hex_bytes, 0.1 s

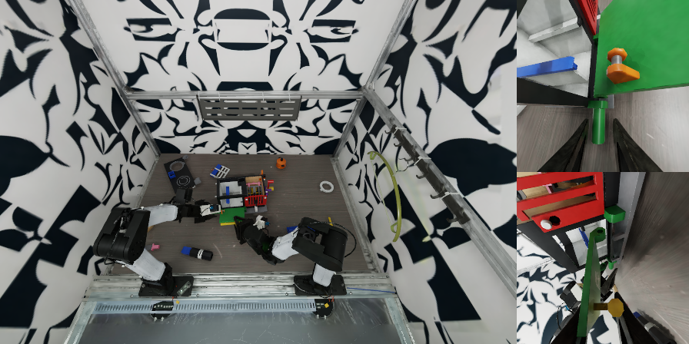R -88 797 368, -60 33 73, -1 90 -43, 30. L -206 850 437, 64 70 31, 10 33 -94, 36. Camera 891, 1 77 63, 100 -1 0

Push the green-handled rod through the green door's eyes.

800800800800800800FFF8027FB7FF80080080096F
